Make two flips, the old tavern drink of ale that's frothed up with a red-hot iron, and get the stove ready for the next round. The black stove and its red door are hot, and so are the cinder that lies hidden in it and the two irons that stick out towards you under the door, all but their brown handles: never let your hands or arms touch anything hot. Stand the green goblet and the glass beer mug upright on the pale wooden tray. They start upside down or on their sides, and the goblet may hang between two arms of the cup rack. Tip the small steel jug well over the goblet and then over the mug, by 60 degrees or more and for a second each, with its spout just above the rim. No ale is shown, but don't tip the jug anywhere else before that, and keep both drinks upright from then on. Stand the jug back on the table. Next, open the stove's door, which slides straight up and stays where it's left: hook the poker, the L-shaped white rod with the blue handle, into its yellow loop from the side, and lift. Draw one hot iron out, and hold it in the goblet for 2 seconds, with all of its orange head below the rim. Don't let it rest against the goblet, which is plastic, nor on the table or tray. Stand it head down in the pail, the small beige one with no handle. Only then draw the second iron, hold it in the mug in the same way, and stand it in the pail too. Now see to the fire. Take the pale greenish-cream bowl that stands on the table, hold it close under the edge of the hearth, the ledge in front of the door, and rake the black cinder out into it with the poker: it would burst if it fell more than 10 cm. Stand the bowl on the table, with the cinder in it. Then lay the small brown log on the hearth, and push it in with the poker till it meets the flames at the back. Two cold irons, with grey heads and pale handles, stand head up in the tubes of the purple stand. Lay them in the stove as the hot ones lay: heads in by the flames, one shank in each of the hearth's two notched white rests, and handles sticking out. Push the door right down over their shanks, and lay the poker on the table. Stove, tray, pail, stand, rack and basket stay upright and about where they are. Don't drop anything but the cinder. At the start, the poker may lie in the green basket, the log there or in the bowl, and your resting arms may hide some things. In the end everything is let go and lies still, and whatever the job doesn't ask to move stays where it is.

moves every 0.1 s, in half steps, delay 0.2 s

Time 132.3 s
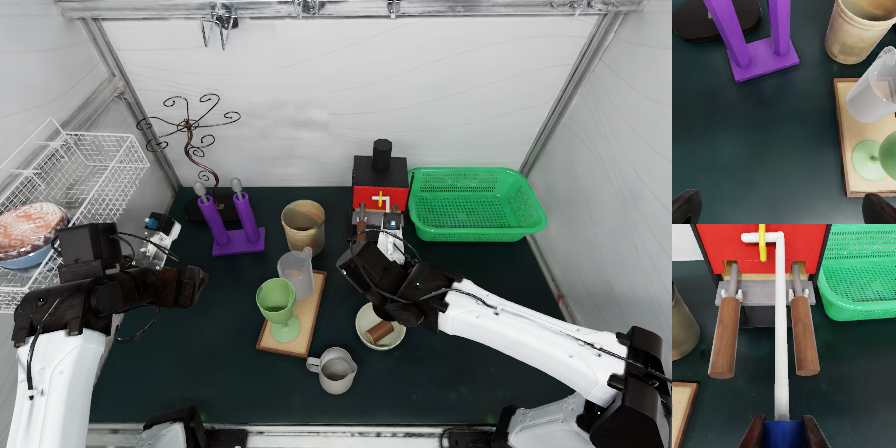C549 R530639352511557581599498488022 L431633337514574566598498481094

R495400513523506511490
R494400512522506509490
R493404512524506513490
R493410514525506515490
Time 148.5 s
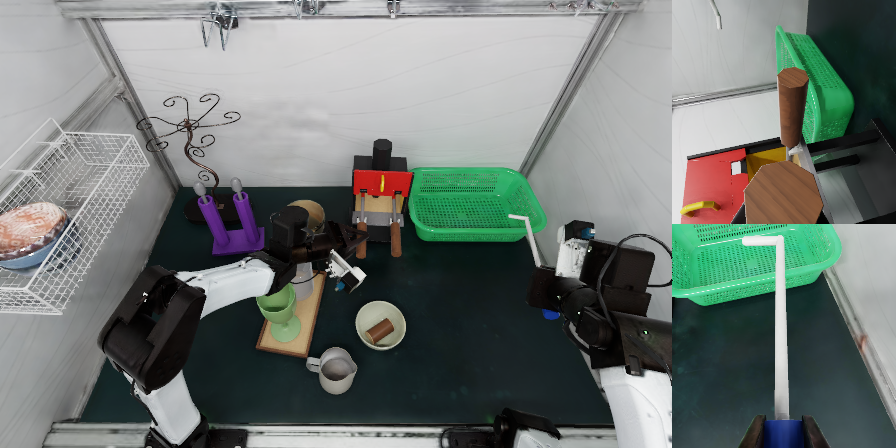C549 R600633335518568571597501474022 L519652366590523537475597500023

L486514420494494501490
L486518414494494501490
L486522409492494502490
L486524409491494504490
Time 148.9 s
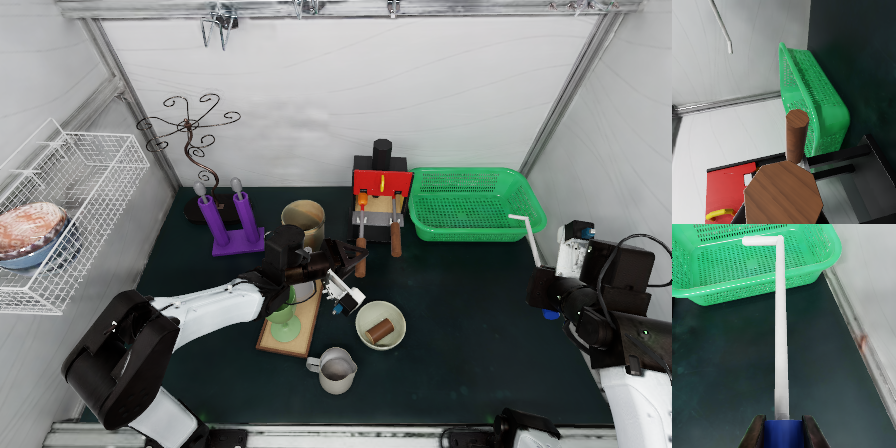C549 R600633335518568571597501474022 L517651352590523537476597499023

L489516426487494502490
L490512441482494500490
L493504452463494497490
L493498452447496496490
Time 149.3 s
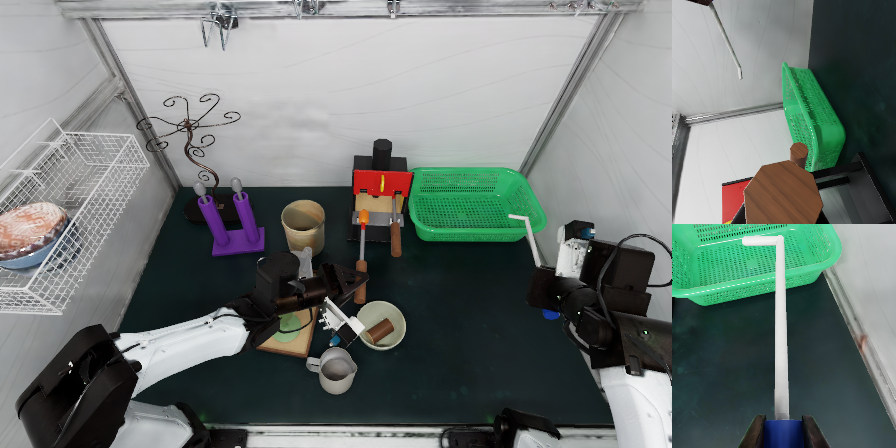C549 R600633335518568571597501474022 L517648338591521536478598499023

L481476460431492495490
L470450470424488494490
L451426481423482492490
L437424484422478495490
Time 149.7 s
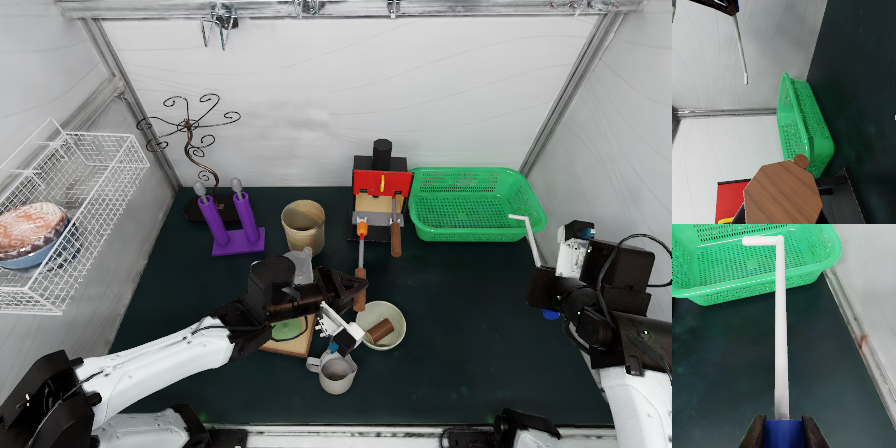C549 R600633335518568571597501474022 L516640331591523533484596477023

L421438491419474497490
L419448492414470497490
L420456489413468495490
L421456489413468490490
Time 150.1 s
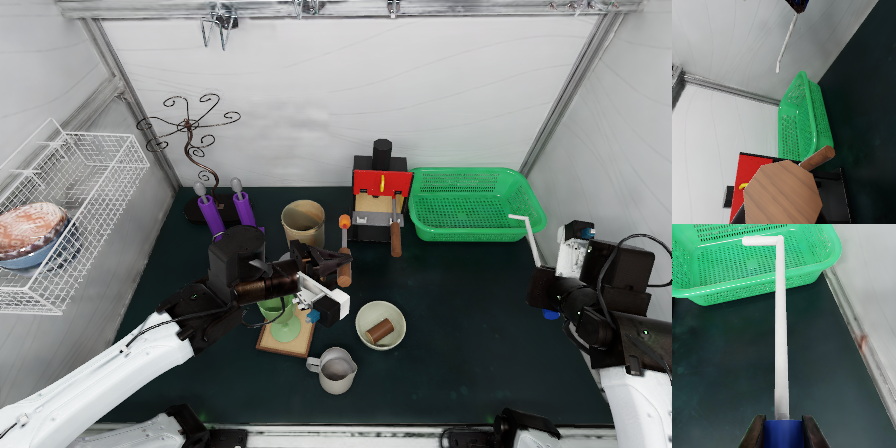C549 R600633335518568571597501474022 L506617330590523538498587451023

L422460490416464487490
L421460493416462482490
L426466493414460477490
L429470494414458472490
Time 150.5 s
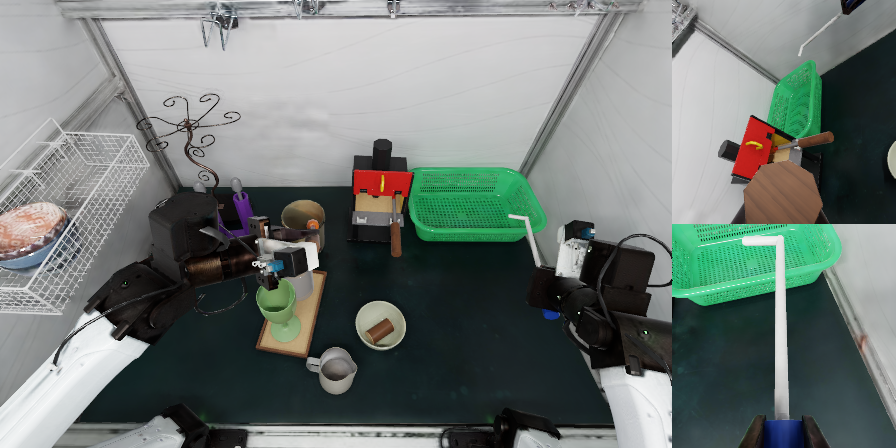C549 R600633335518568571597501474022 L493600330585527546518567428023

L434486496412458469490
L439500502411456467490
L450534515413458471490
L458558524415462476490
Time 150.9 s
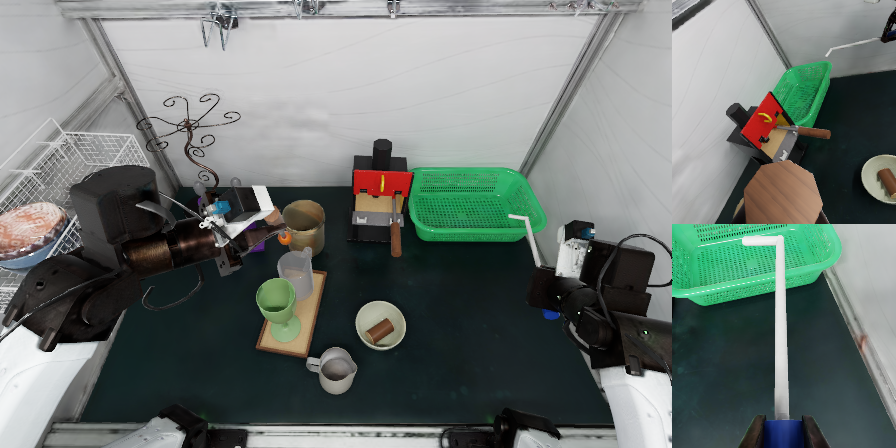C549 R600633335518568571597501474022 L480586330577528557548532418023

L468572531431470482490
L474566530448476485490
L486562522463484491490
L493564514471492499490
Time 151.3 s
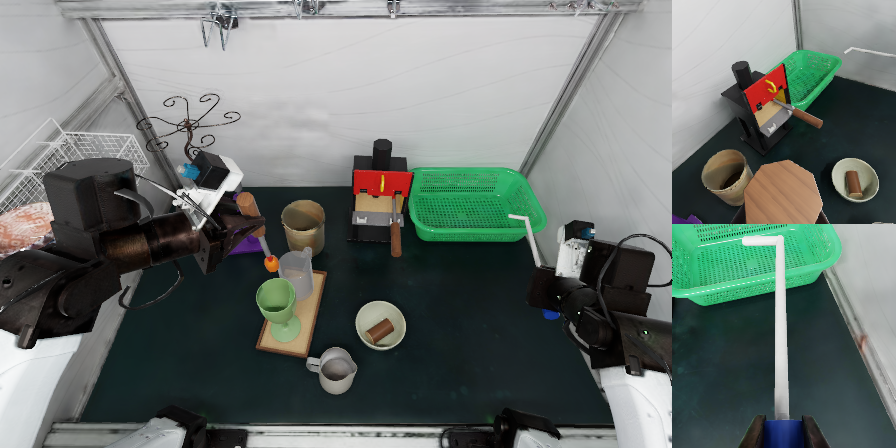C549 R600633335518568571597501474022 L475589334572536560562507422023

L497550508479496499490
L499540507483498501490
L498534505485498501490
L500530504487498502490
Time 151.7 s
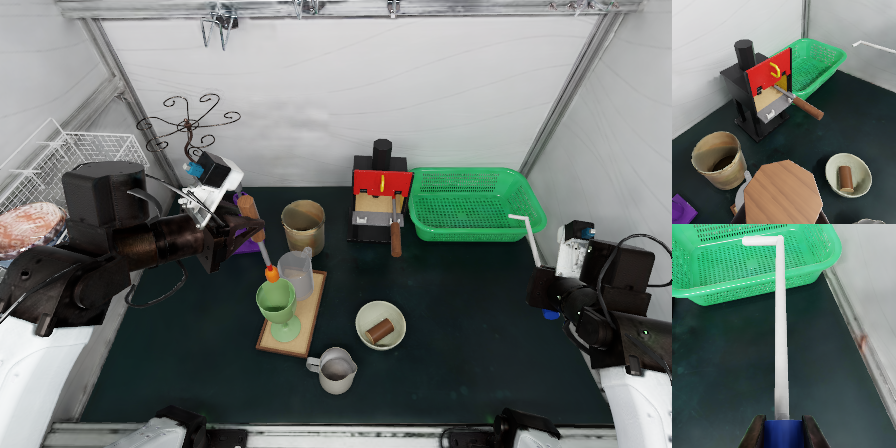C549 R600633335518568571597501474022 L474593335570539559565500424023

L501530506487498502490
L501530506487500502490
L500528504489500501490
L500522504491500500490
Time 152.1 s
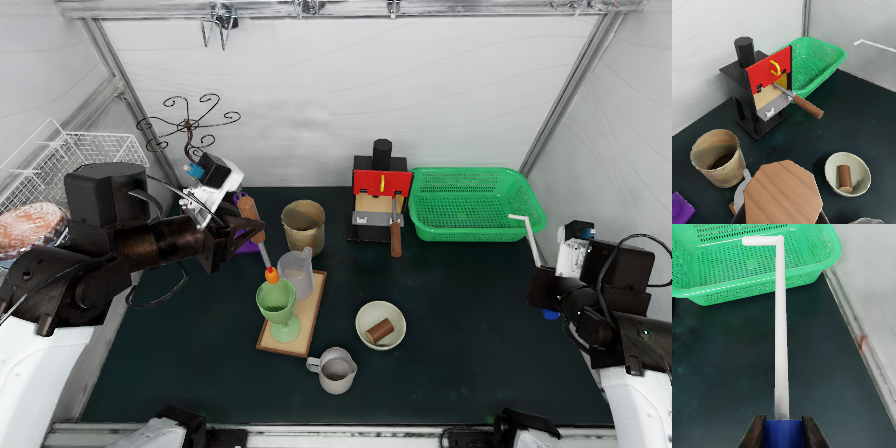C549 R600633335518568571597501474022 L474594335570540559565499424023

L502514504494500501490
L501506502
hold
hold
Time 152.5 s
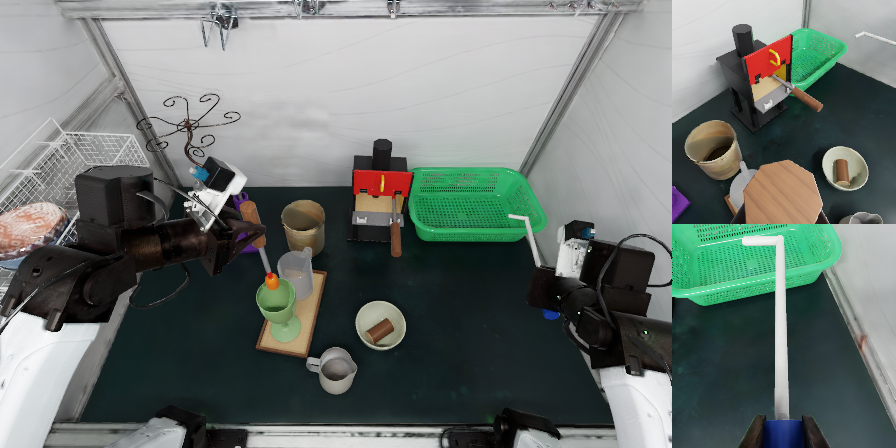C549 R600633335518568571597501474022 L474597336570543558565496424023

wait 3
L501504506505500502490
L502510513509498505490
L502526513508498503490
L502534508510500502490
L500534504511500499490
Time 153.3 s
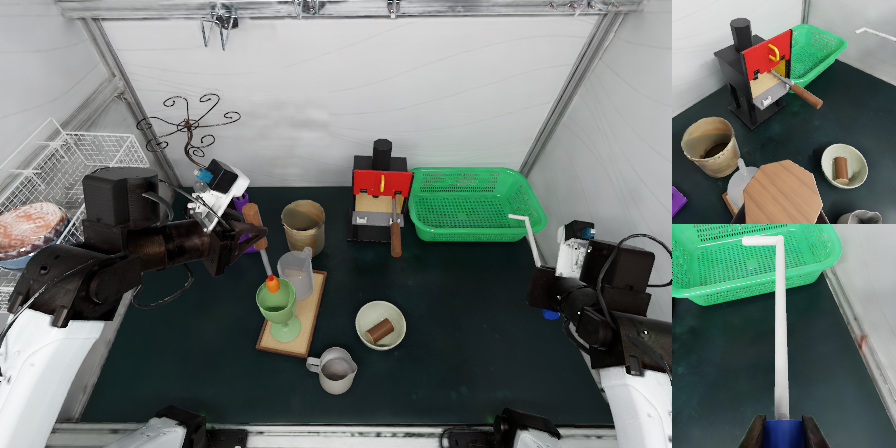C549 R600633335518568571597501474022 L474601337569544557565495424023

L500528504512500501490
L503526505513500500490
L503526507513500500490
L503532505513500500490
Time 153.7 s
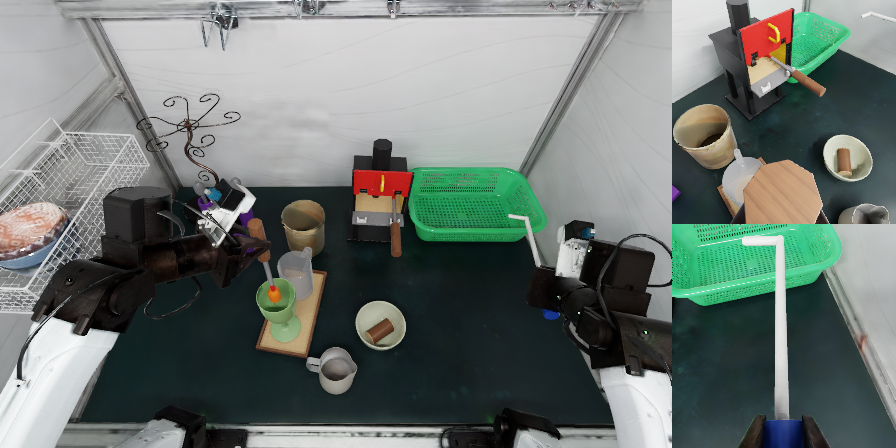C549 R600633335518568571597501474022 L474609336569545556565495424023

L501530506513500500490
L501522506513500500490
L502514508513500500490
L501508506511500499490
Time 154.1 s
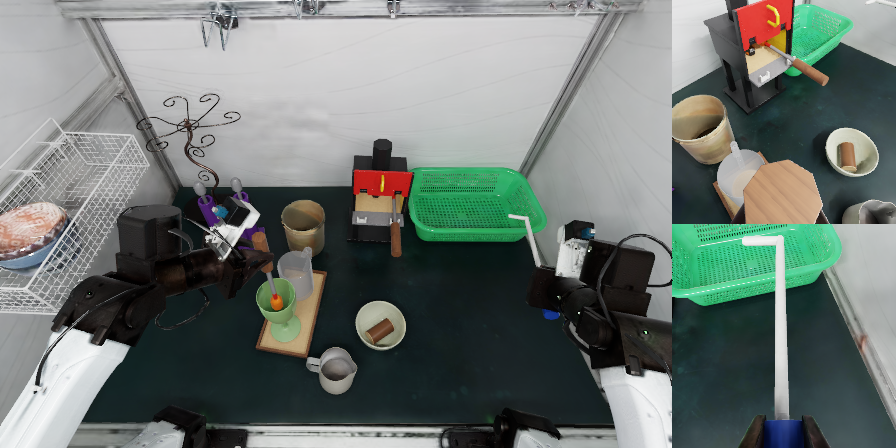C549 R600633335518568571597501474022 L474618336569545556565495424023

L502508504509500500490
L502502504507500501490
L502494504507500501490
L502490504509500500490
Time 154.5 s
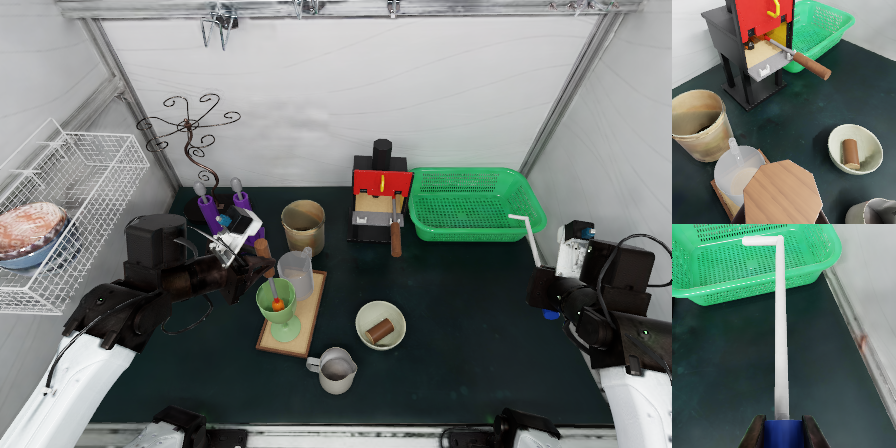C549 R600633335518568571597501474022 L474621336569545556565495424023

L502490504509500500490
L502490504509500500490
L501492502507500501490
L501492502507500501490
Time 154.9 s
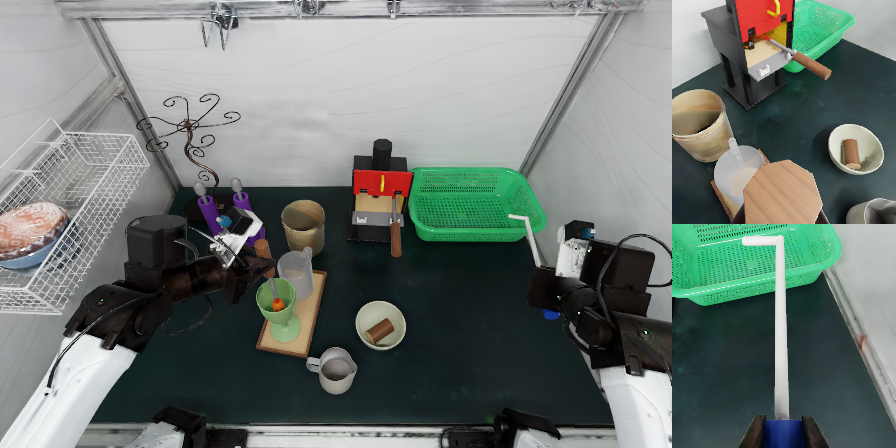C549 R600633335518568571597501474022 L474621336569545557565495424023

L499496503
hold
hold
hold
